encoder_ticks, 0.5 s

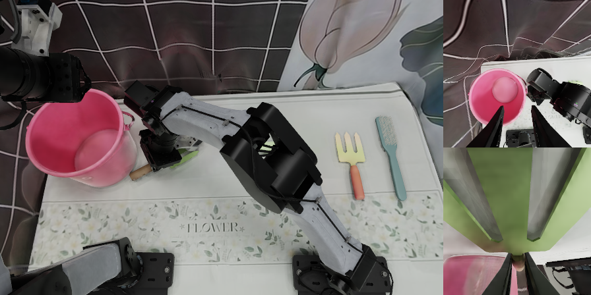R joints 52 135 105 -50 -24 114, 245 199 14, -22 38 -90, -86 -50 0, 21. L joints 12 76 97 -82 8 11, 280 266 308, 50 -3 -87, -2 -100 2, 44. Camera -3 0 700, 40 4 -92, 2 -100 -4
2643,3580,3246,1476,1773,3345,21,2186,2914,3151,1115,2139,2170,44

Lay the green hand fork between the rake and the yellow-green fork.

2577,3511,3293,1331,1769,3274,0,2186,2914,3151,1115,2139,2170,44
